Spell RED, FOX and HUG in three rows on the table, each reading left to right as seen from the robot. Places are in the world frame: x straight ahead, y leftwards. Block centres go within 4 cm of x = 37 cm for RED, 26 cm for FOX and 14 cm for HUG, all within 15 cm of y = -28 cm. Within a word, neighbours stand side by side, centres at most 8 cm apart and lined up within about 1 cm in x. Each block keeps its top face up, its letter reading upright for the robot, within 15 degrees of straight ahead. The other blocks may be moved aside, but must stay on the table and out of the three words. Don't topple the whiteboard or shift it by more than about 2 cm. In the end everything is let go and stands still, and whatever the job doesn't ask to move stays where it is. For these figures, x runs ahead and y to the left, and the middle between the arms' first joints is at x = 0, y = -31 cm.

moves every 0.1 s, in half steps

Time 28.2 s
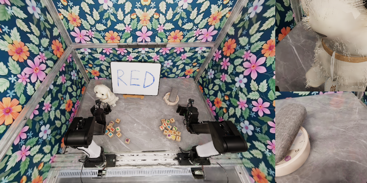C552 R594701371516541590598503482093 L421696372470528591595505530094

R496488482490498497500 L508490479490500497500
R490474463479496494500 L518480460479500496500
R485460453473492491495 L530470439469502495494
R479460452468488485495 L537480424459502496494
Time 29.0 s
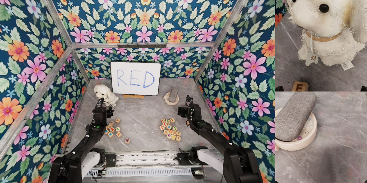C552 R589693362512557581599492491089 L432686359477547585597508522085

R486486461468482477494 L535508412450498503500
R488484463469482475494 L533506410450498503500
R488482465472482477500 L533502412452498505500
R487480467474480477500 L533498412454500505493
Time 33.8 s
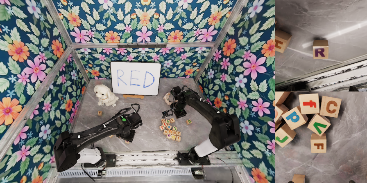C552 R566693346500600501466499594057 L479693305499600499594501465060

R503502486494500499500
R501500492
hold
hold
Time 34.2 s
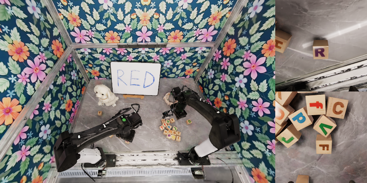C552 R567693344501600499466502594057 L479693305499600499594501465060

hold
hold
L498526498500500502505
L496554498498498502505
L504570504502498498500
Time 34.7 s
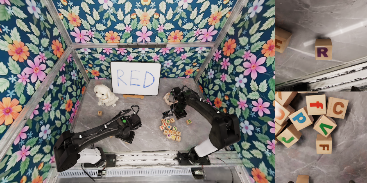C552 R567693344501600498466502594057 L477697304496600497594502465063

L518572514505498491500
L526562519507498489500
L524556520507496491500
L520546516505498493500
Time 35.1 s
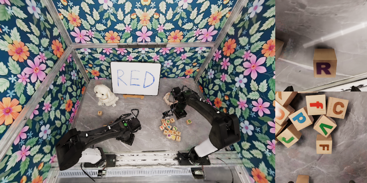C552 R567693344501600498466502594057 L477707304497600498594502465063

L515540513504498496500
L513528511504498496500
L511524511
L509522509
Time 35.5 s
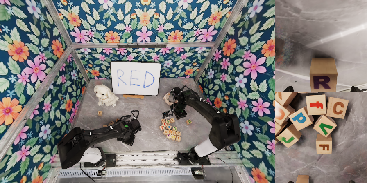C552 R567693344501600498466502594057 L478712305498600498594501465063

L509522507
L507522505
L507522507
L507518505
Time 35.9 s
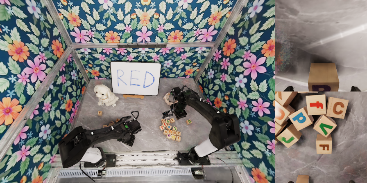C552 R567693344501600498466502594057 L478714305499600499594501465063

L505518506
L505518506
L505514506
L505510506
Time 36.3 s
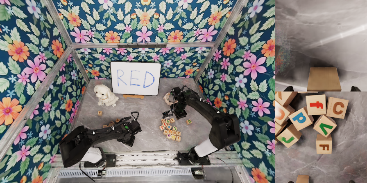C552 R567693344501600498466502594057 L478716305499600499594501465063

L507506505
L505506506
L505506506
L502504504
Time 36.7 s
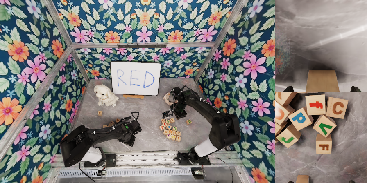C552 R567693344501600499466502594057 L478717305499600499594500465063

L502502502
hold
hold
hold
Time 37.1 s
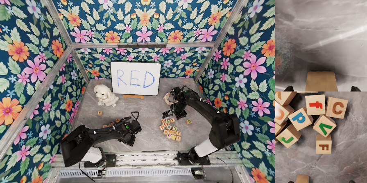C552 R567693344501600499466501594057 L479717305500600499594500466063

hold
R508526501500500500505 L498502500498500502460
R514552503498502500505 L498500500498500502460
R513570509500500500500 L498500500500500502460
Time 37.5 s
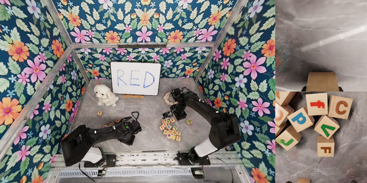C552 R568697344501600497467503594060 L478717305499600499594501466029

R508574521506500501500 L500498500500500500471
R503564526508498503500 L500498500500500500472
R502554522508498503500 L500498500500500500472
R502544518506498501500 L500474500
